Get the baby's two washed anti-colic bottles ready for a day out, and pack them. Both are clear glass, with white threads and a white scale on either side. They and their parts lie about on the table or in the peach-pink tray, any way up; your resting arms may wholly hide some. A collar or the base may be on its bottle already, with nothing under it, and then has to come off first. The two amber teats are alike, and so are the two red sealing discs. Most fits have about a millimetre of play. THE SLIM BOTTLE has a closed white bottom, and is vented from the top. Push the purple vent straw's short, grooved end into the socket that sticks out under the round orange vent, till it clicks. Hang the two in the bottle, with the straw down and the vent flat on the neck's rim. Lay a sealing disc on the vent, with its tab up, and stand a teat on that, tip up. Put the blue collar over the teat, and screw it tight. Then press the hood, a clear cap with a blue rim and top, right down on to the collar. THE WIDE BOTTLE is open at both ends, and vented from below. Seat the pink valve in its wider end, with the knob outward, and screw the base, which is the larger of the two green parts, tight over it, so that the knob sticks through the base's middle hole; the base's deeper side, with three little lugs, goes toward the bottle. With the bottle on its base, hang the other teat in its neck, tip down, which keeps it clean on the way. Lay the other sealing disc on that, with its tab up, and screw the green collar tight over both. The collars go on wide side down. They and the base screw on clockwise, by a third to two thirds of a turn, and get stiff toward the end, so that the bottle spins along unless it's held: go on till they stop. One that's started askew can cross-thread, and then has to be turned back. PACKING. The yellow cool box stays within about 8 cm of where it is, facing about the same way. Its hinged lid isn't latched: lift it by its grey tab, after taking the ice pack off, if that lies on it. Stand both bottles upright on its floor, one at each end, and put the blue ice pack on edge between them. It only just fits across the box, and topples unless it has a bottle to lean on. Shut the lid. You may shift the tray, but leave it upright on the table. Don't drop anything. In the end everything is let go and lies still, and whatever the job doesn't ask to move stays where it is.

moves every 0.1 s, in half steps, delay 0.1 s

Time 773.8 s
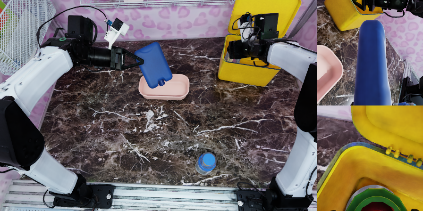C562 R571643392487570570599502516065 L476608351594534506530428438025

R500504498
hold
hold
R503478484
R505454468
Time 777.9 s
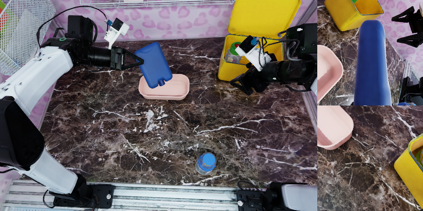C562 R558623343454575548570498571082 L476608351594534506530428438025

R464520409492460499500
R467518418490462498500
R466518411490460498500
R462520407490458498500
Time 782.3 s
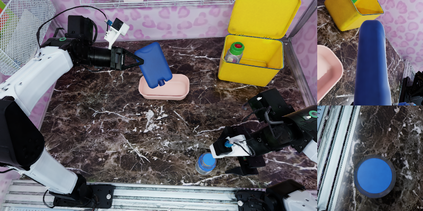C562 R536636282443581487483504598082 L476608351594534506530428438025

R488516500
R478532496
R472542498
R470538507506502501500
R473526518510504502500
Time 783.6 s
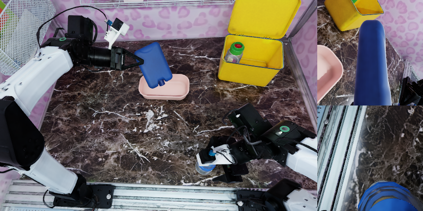C562 R528648278443580482482509598082 L476608351594534506530428438025

R491512519511502498500
R493508519511502498500
R497506518511502498500
R499504518511502498500
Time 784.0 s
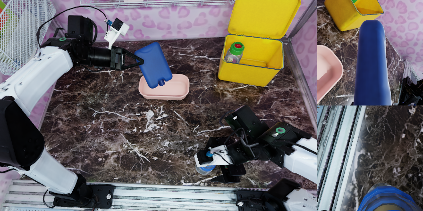C562 R527649278443580482482509598082 L476608351594534506530428438025

R499504518511502498500
R499504516511502498500
R500504514508502499500
R501502508
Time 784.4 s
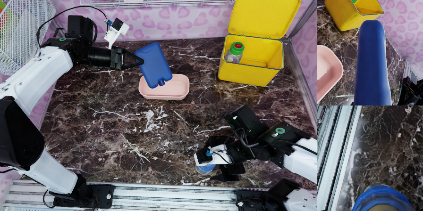C562 R527649279444581485483507598082 L476608351594534506530428438025

R499500506
hold
hold
hold
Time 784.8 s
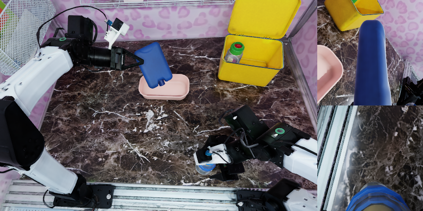C562 R527650280444582487483505598082 L476608351594534506530428438025

R500498500500500500460
R500498498500500500460
R500498498500500500460
R500498498498500500460
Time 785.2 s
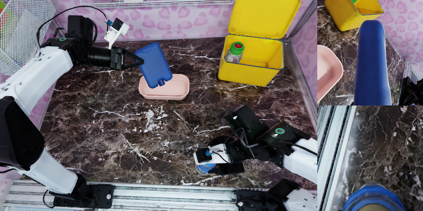C562 R527649280444582487484504599053 L476608351594534506530428438025

R500498498498500500460
R500498498500500500460
hold
hold
hold
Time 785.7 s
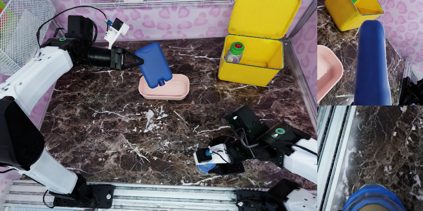C562 R527649280444582487484504599053 L476608351594534506530428438025

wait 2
R503474505500502500490
R507452509500506500490
R514426529500516502490
R519410546503524505490
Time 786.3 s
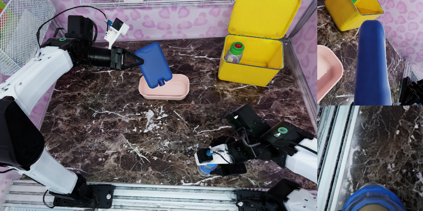C562 R528647280445582487485506599053 L476608351594534506530428438025

R533410562502534502490
R540416563498540502490
R546420568496544501490
R547422570496546499490
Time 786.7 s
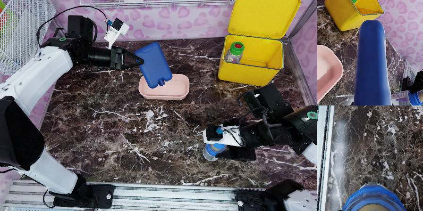C562 R534633290442582500504503600053 L476608351594534506530428438025

R547424572496548499490
R549424575496548499490
R550424577496550501490
R552424579496550501490
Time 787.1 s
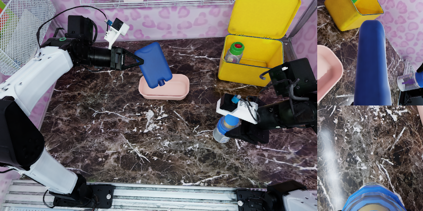C562 R542620302444582514530503595053 L476608351594534506530428438025

R552424581498550502490
R552422581498550500490
R552422581500552500490
R553422584500554500490
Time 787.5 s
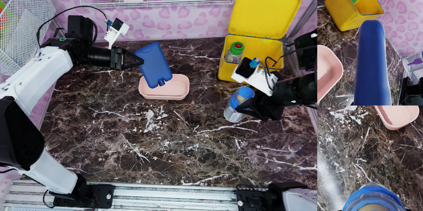C562 R550608314450582527553504585053 L476608351594534506530428438025

R555426584500556500490
R559428587500556500490
R561446587500556500490
R561460587500556500490
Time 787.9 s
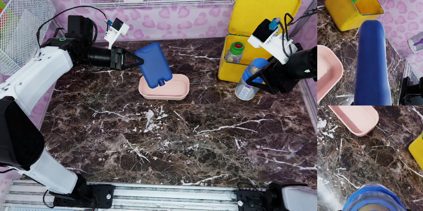C562 R557597326459582539573504568053 L476608351594534506530428438025

R545478562500542500490
R546494564502542498490
R553502573504546499490
R546496568509538497490
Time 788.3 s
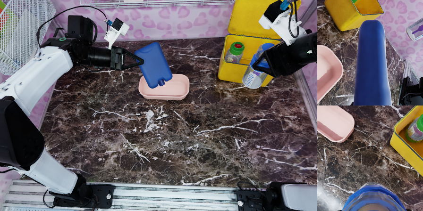C562 R563596334468585543586507550053 L476608351594534506530428438025

R551500583513540496490
R554500592517544497490
R547494583517538497490
R552500590517542497490
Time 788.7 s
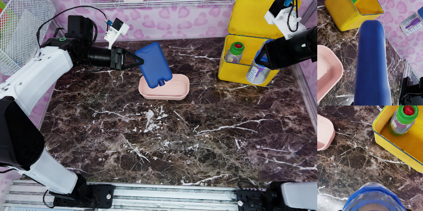C562 R568599340477586545594507534053 L476608351594534506530428438025

R558504594517546495490
R551496583517538495490
R556498590517542495490
R562496595519546495490
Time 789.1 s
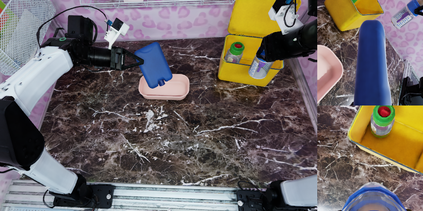C562 R573604348487587547598506517053 L476608351594534506530428438025

R553488586521538493490
R558492590519542493490
R562492593519546493490
R555486584519540493490
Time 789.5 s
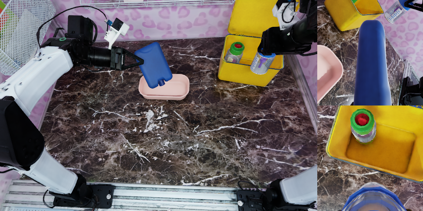C562 R578608356496588548600505499053 L476608351594534506530428438025

R561494587519544493490
R565496587517548493490
R558488580519540493490
R560494579518542491490
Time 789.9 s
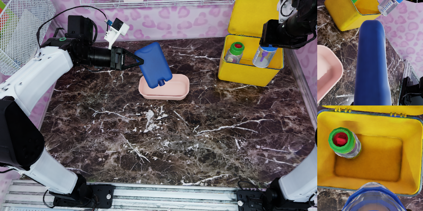C562 R583612366506587548598504481053 L476608351594534506530428438025

R560494570518540491490
R559490572518540491490
R552490555515532492490
R549490548513528492490
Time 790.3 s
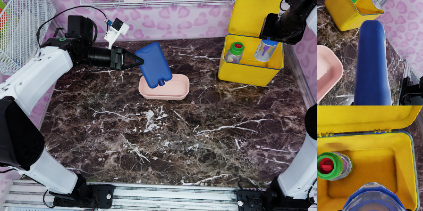C562 R588614374514586548594503466053 L476608351594534506530428438025

R546488540511526492490
R546488542511524492490
R543492537509522491490
R541494533508522491490
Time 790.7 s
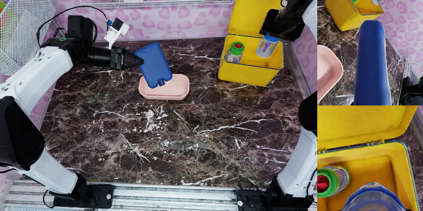C562 R590615378519586548591504458053 L476608351594534506530428438025

R538492528508518491490
R536492526509518491490
R536492526509518491490
R538492528509518491490
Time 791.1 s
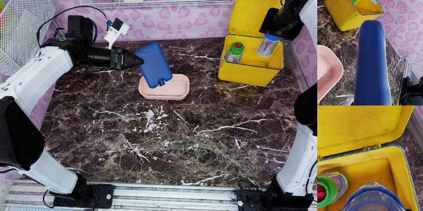C562 R592616380521586546588503453053 L476608351594534506530428438025

R536490528510514489490
R533490522508512489490
R532488517508510489490
R531486519508510491490
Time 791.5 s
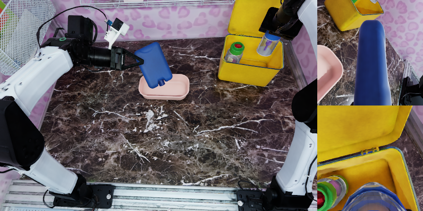C562 R593617381523586546587503451053 L476608351594534506530428438025

R529486519509508491490
R529488519509508491490
R526490514508508491490
R518492515507504493490
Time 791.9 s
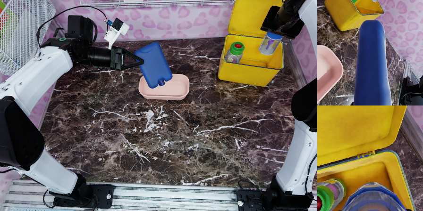C562 R595616381526585546586502449053 L476608351594534506530428438025

R508494513507502497490
R502494511
R499494506
hold
